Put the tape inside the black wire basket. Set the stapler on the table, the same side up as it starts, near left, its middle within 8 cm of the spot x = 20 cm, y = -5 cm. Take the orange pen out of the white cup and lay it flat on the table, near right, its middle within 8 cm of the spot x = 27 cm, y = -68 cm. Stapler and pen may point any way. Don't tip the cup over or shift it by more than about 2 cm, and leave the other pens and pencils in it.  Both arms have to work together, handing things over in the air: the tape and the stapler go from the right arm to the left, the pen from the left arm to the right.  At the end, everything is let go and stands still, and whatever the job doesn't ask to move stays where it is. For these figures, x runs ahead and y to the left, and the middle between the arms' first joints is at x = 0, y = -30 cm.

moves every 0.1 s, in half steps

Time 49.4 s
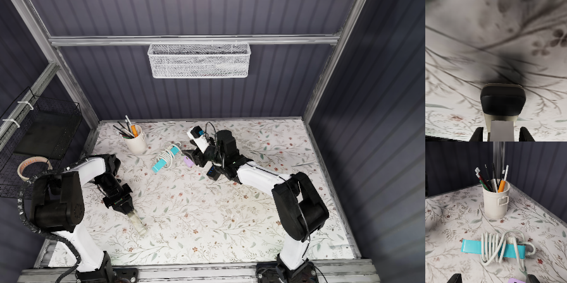C551 R468672385417526549550500586051 L409719339528591469576499565029

R500508500 L498500496
R500506500 L498500496
R500506500
R500506500
R500506500
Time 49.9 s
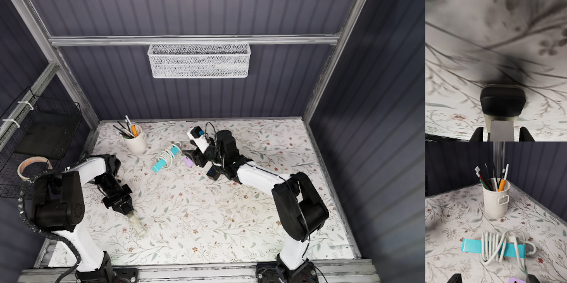C551 R468673385417527549550500586051 L409719339527591468576500565029

R500504500
hold
hold
hold
hold
L500498503500500500532
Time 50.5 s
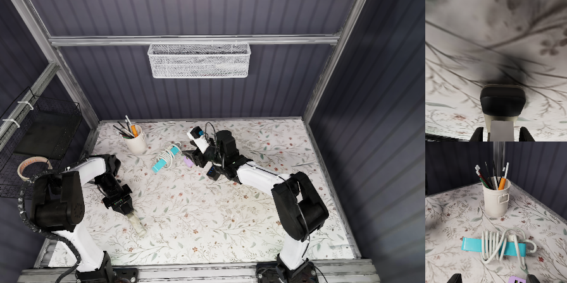C551 R468673385417527548550500586051 L409719339527591468576500565031

L500498503500500500532
L500500503501500498527
L500498510
L501498513508500499500
L501500513508500499500
L496474519508500499500
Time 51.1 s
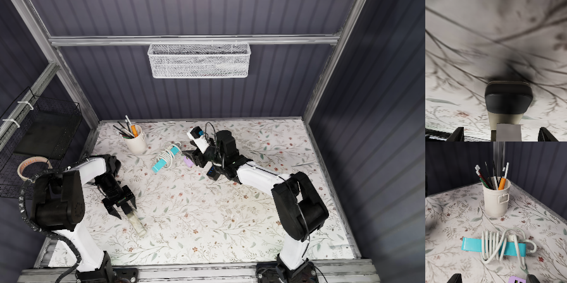C551 R468673385417527548550500586051 L409719337527590465576503565060

L492450524508500499500
L489424553515502503500
L487408577523504506500
L489412611536510516500
L491426632542514520500
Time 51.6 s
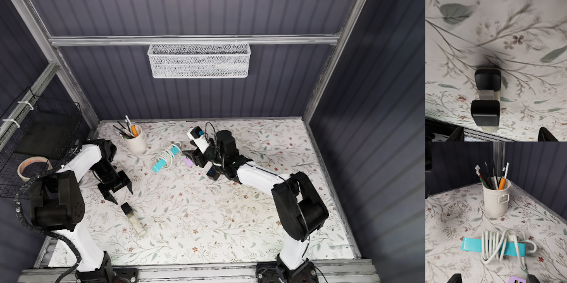C551 R468673385417527548550500586051 L406706350522594475577499563060

L494440649547518527491
L495452657551518529491
L491452663554516531489
L488446674560516533493
L487442683564516534491
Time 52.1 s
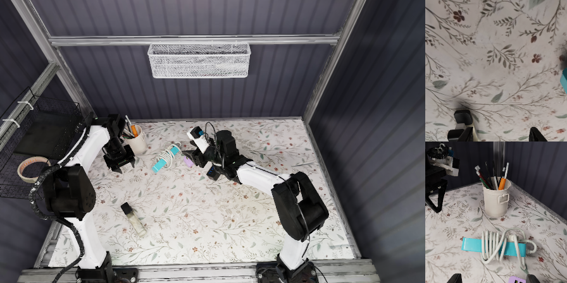C551 R468673385417527548550500586051 L405697377502600499584498554044

L488440688567518534494
L488436691569520535491
L489432694569522535494
L489430694570522536491
L490426692570522536494
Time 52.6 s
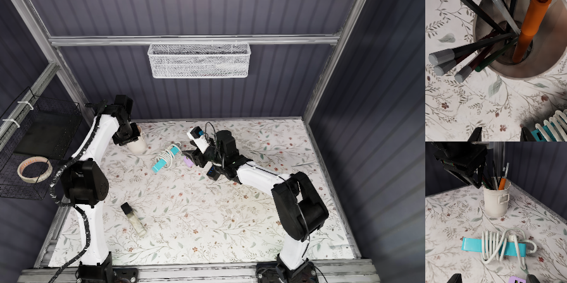C551 R468673385417527548550500586051 L403690407485594531590500544030

L491448656557518526500
L493466623546514518500
L496472581533510512500
L498466560529506508500
L500456552528506505500
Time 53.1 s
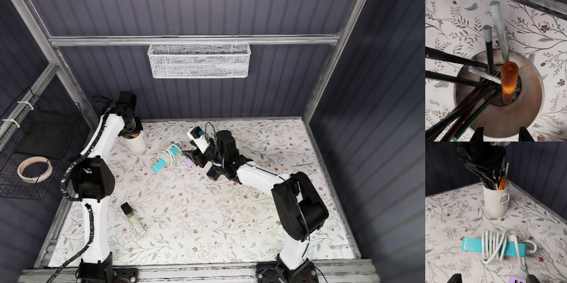C551 R468673385417527548550500586051 L402691420479588542592504538029

L501454550528504503500
L503456547528504503500
L502456546526504501500
L502458546526504501500
L503458544525504503500
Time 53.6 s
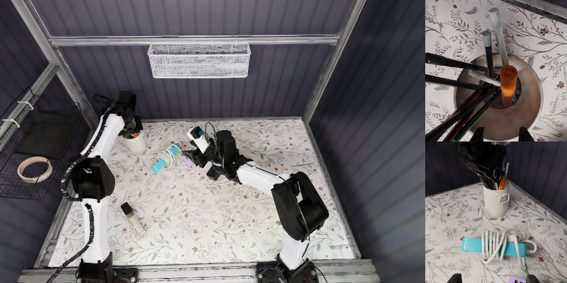C551 R468673385417527548550500586051 L402691420478588543592504538029

L503458544525504503500
L504458542525504503500
L504460542524504500500
L504460542524504500500
L504460542524504500500
L504460542524504500500
L504460542524504500500
L504460542524504500500
L504462540523504502500
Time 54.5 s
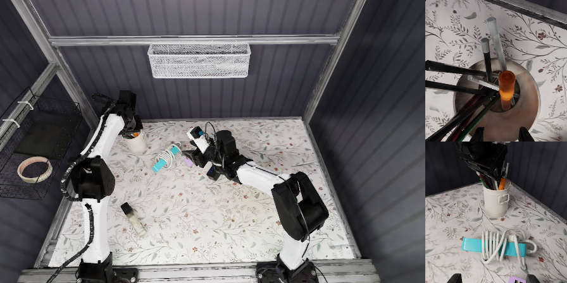C551 R468673385417527548550500586051 L402690422478586545593503537029

L503464534520502500500
L503470527517502500500
L502472521514500501500
L503478517512500501500
L502480514510500500500
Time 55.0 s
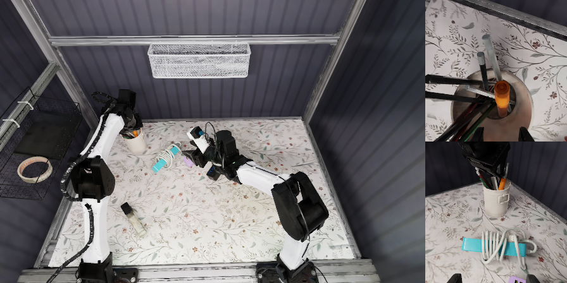C551 R468673385417527548550500586051 L402689424479585549593502537029

L502480514510500500500
L502480514510500500500
L502480514510500500500
L498490523510494500500
L493502530509486501500
L490522535507482500500
L487548528500482500500
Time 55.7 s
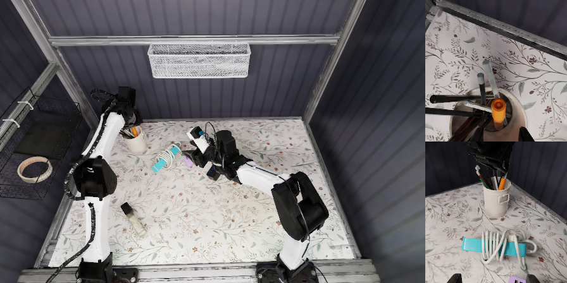C551 R468673385417527548550500586051 L401687429476581553591500541029

L492552514496486499500
L492546511496490499500
L491534509498494499500
L493526510
L494524508
